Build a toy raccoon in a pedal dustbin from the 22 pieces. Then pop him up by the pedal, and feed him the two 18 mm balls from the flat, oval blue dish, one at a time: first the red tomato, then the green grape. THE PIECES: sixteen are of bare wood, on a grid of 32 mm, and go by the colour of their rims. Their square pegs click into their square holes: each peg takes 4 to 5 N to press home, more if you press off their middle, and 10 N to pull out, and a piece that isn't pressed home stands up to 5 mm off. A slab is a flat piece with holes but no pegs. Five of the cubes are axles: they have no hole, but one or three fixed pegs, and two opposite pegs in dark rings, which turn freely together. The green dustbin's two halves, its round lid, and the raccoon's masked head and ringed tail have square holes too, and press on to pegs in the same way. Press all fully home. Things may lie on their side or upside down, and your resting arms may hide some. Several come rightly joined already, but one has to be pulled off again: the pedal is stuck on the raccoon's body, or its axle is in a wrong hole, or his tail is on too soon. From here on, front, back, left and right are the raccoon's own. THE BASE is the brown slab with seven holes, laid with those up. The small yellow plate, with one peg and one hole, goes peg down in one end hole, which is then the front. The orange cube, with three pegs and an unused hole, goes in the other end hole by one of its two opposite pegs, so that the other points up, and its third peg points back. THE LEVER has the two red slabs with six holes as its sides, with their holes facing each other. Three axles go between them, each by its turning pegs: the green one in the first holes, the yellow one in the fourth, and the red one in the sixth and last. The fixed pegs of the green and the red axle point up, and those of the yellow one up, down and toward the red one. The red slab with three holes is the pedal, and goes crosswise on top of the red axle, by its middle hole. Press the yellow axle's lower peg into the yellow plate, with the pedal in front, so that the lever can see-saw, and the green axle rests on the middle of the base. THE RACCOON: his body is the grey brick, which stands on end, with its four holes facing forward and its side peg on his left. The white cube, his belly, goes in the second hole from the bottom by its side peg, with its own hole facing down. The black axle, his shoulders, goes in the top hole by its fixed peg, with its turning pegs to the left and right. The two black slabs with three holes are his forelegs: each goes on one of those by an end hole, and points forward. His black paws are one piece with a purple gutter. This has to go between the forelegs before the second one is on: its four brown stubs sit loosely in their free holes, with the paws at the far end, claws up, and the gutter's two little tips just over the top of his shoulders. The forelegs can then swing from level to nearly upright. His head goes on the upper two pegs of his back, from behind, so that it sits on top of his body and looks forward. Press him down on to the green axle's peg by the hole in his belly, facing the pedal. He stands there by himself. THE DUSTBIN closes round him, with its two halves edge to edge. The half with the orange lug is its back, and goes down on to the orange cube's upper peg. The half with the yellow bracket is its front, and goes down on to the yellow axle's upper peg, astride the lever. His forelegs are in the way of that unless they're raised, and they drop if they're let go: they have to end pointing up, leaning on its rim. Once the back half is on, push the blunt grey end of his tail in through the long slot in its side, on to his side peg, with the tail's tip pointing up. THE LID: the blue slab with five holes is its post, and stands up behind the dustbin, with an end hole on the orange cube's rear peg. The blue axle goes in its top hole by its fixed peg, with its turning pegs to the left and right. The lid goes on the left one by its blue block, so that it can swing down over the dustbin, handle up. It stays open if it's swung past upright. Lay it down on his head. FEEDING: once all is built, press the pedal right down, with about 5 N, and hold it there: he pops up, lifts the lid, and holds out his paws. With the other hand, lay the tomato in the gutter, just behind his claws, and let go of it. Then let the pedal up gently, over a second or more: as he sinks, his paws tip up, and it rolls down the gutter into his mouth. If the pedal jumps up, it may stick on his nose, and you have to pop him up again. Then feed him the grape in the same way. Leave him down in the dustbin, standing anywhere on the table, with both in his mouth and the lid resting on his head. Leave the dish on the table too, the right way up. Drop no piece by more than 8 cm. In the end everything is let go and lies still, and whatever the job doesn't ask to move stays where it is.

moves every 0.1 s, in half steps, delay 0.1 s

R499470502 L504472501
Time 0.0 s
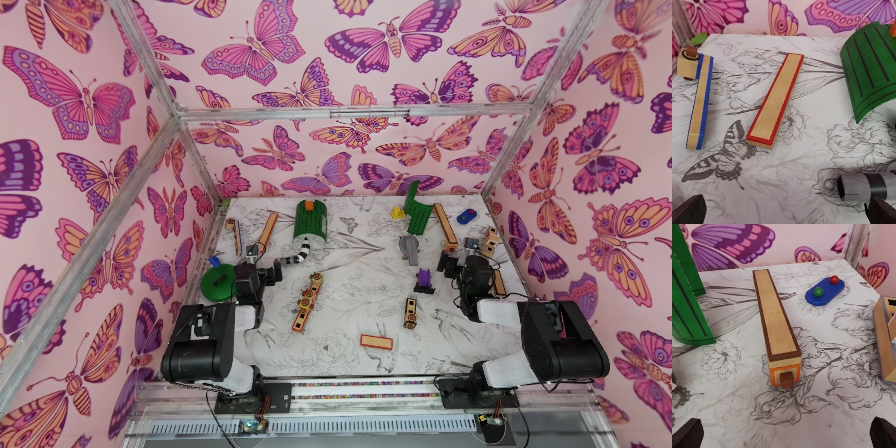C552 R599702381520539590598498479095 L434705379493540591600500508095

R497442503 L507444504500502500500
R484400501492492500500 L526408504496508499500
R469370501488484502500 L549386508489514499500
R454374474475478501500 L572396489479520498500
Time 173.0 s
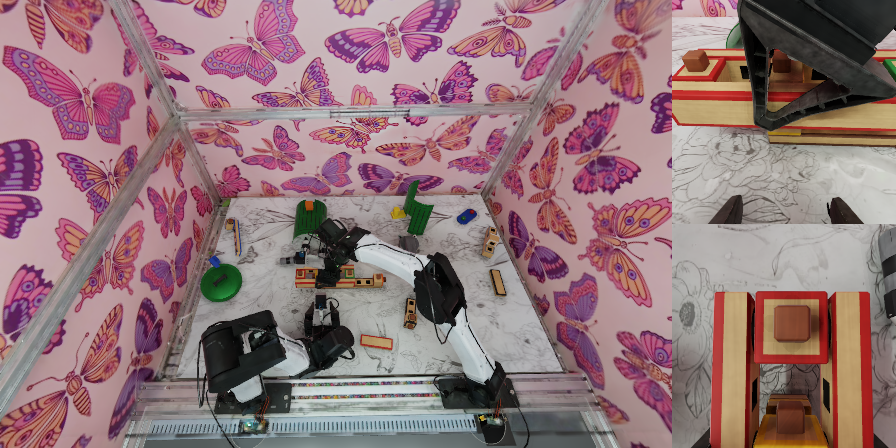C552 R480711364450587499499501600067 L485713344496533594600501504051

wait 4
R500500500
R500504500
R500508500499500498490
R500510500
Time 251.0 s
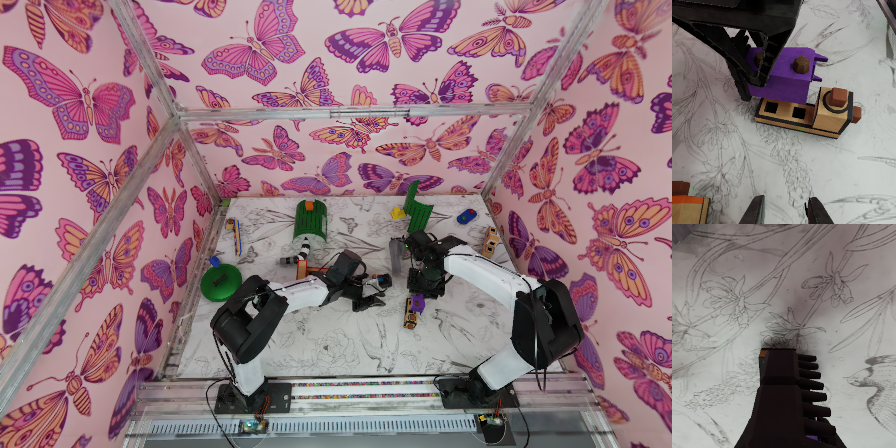C552 R560707346498600501597502475033 L534706342582557496496499400026

R505502496
R505502496
R505500496
R503500497
R503500497
R503500497
R503500497
R503500497
R503500497
R503500497
R503500497
R503500497
hold
R499504498500502500490
R495510497502502501490
R493512498505504503490
R487512504506504505490
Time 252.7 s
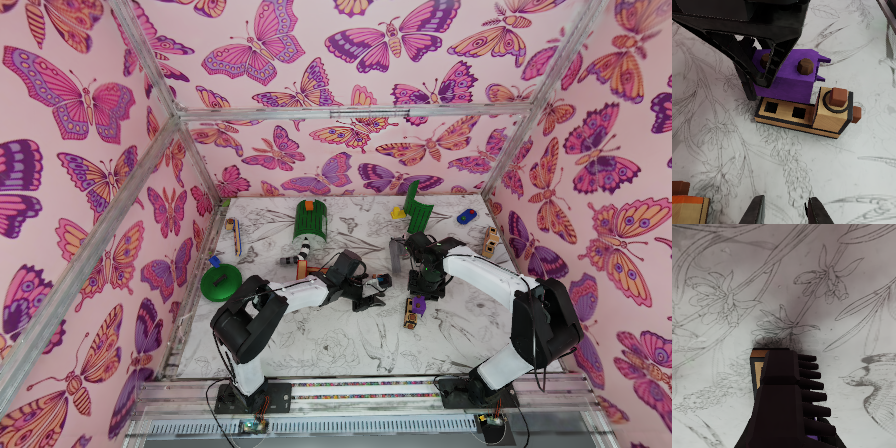C552 R561709345500600499597500474032 L534706342582557496496499400026

R480508510507502504490
R479502513507500504490
R485500511506500505490
R488500510
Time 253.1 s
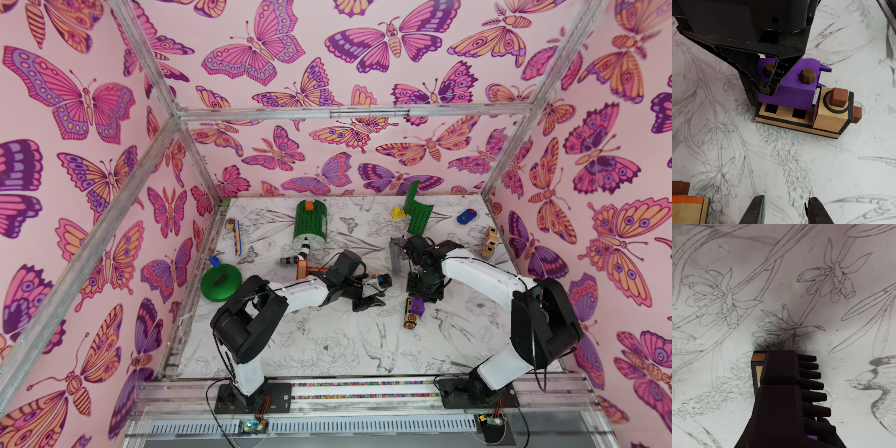C552 R560711344500600500596500473032 L534706342582557496496499400026

R490500507
R492500507
R492500507
R492500507
R492500507
R492500507
R492500507
R493500504
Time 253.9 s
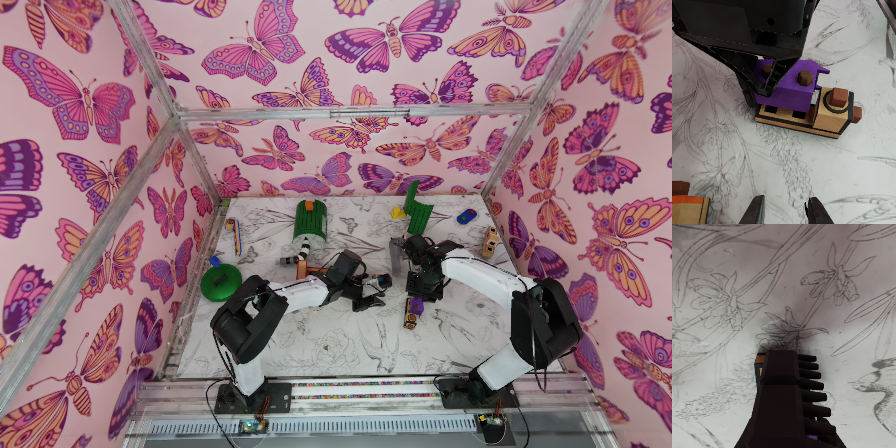C552 R560711345499600501596501473032 L534706342582557496496499400026

R494500502
R494500502
R496500499
R496500499
R496500499
R496500499
R496500499
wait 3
R497500503
R495500504502500501490
R495498506
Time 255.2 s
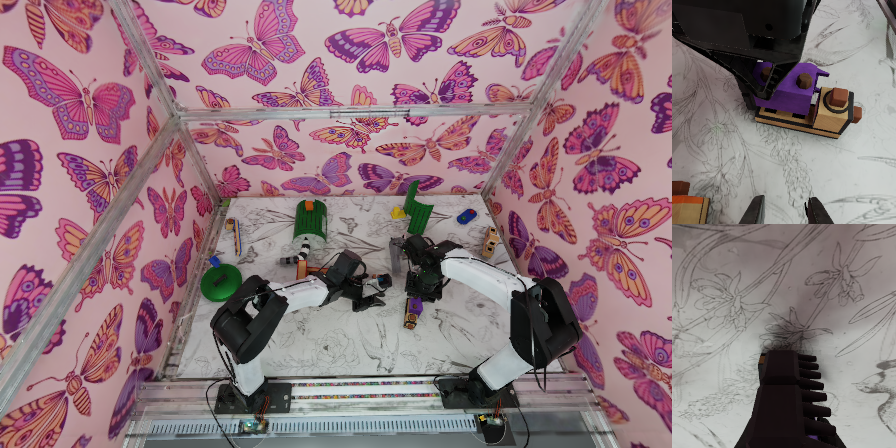C552 R559711345499600501596501473032 L534706342582557496496499400026

R497498503
R499498502
hold
hold
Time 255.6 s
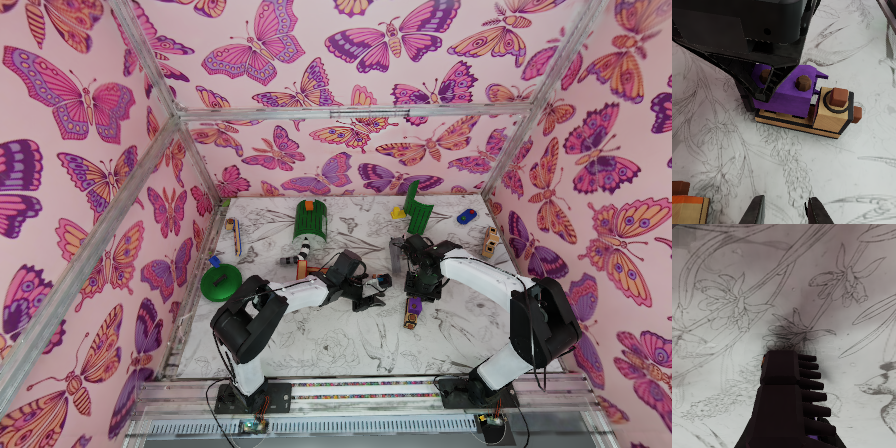C552 R558711345498600501596502473032 L534706342582557496496499400026

R501500502
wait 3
R500504500
R500508500498500499490
R502512499
R501516498495502497490
R502516499495502497490
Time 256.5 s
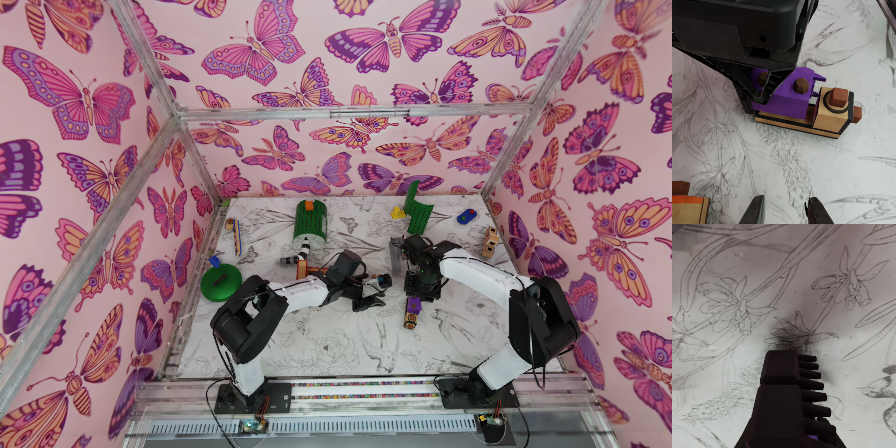C552 R558712346498600501596502473032 L534706342582557496496499400026

R503516497494502495490
R503514497495500497490
R502514499497500497490
R502510499
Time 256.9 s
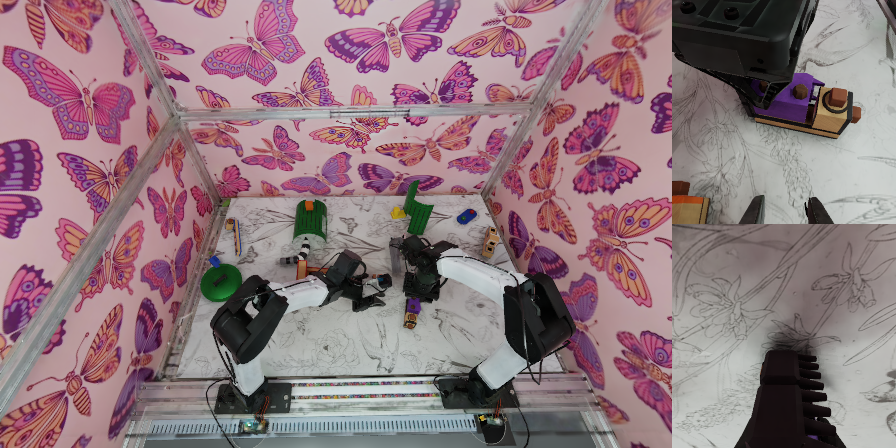C552 R558714346499600499596500472032 L534706342582557496496499400026

R502508499
R502506499
R503506497
R503506497
R503506497
R503506497
R503506497
R503506497
R503506497
R503506497497500497523
R503506497497500497523
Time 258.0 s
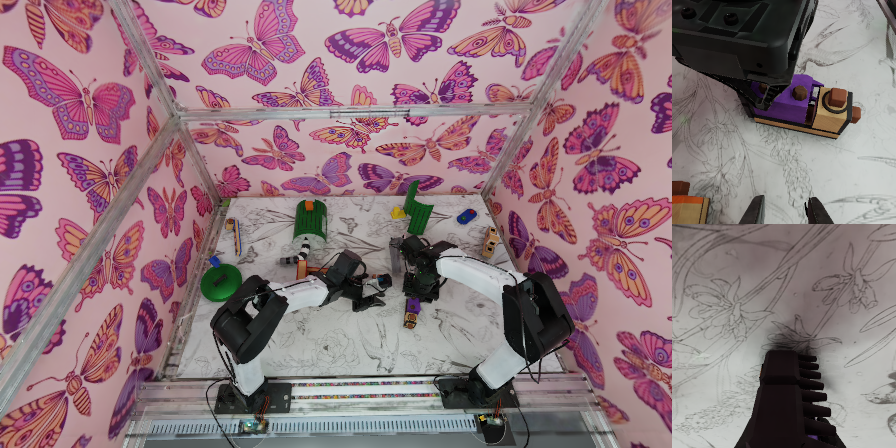C552 R558714346500600499596500472033 L534706342582557496496499400026

R502506499498500499521
R502504499
hold
hold
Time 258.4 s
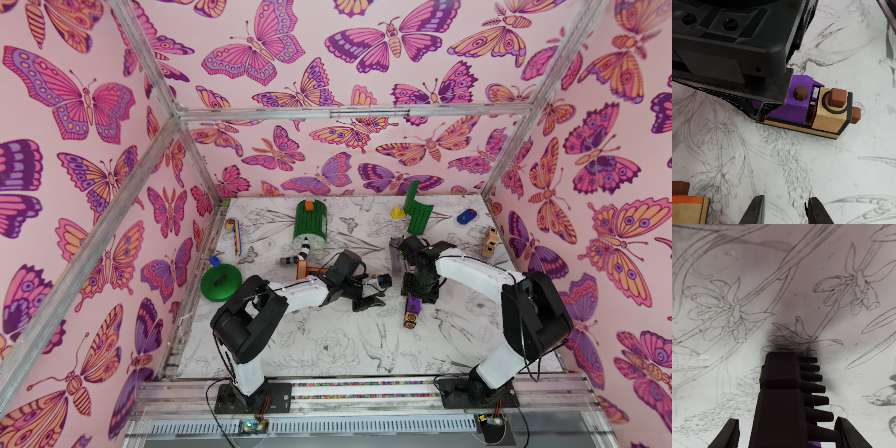C552 R558715346500600499596500472054 L534706342582557496496499400026

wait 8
R505472503
R508444506
R528418517501498510500
R549400529505496522500
R571410528509494531500
